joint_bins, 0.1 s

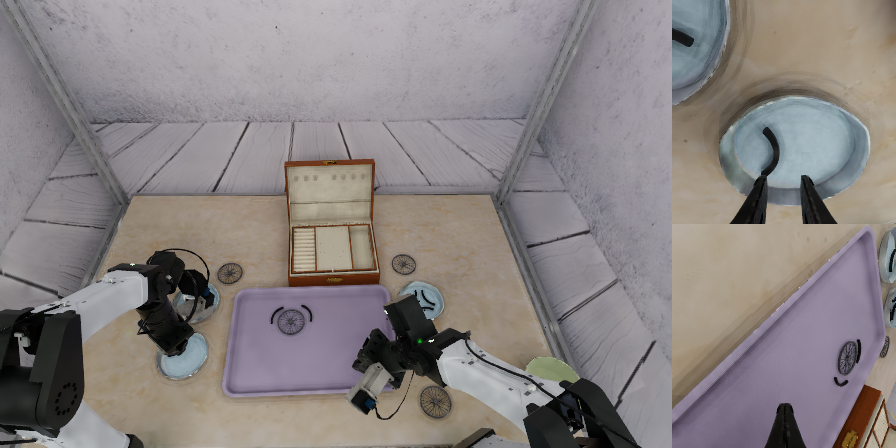R joints 29 71 29 -18 -28 -114, 200 -108 64, 16 62 -77, 45 64 62, 0. L joints -5 94 55 -54 0 35, 252 284 40, -5 1 -100, -63 -77 2, 24. Camera -120 -51 869, 66 -2 -75, -1 -100 1

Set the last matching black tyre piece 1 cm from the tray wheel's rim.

128 128 128 128 128 128 0 128 128 127 129 128 129 67
